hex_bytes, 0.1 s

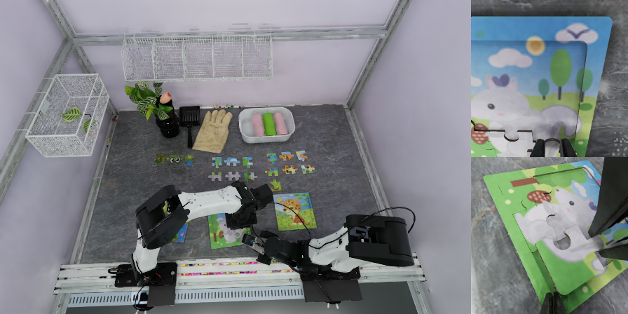R 50 951 244, -69 60 41, 33 -24 91, 0. L 15 935 300, -1 100 0, 99 2 15, 12. Camera 970, 0 85 53, 100 0 0

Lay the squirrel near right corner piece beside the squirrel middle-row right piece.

7E180280080F7C07F0FFF7F7800802800800800FFF
